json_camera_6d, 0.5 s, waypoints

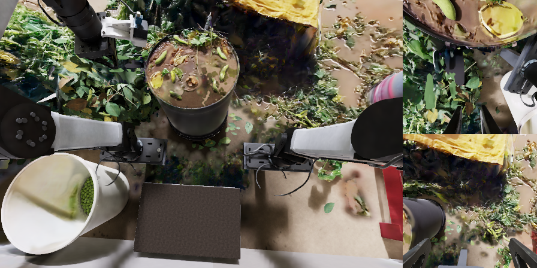R 287 -275 328, 3 -21 98, 100 3 -2, 95. L -226 -186 441, 3 28 96, 16 95 -28, 24. Camera 745, -3 -27 -96
{"right": {"position": [0.287, -0.275, 0.328], "rotation": [0.026, -0.978, -0.209, 0.999, 0.031, -0.019], "gripper": 0.095}, "left": {"position": [-0.226, -0.186, 0.441], "rotation": [0.986, -0.163, 0.021, 0.163, 0.946, -0.282], "gripper": 0.024}}

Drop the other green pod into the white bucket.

{"right": {"position": [0.287, -0.275, 0.328], "rotation": [0.026, -0.978, -0.209, 0.999, 0.031, -0.019], "gripper": 0.095}, "left": {"position": [-0.092, -0.140, 0.416], "rotation": [0.903, 0.410, -0.132, -0.430, 0.871, -0.235], "gripper": 0.025}}
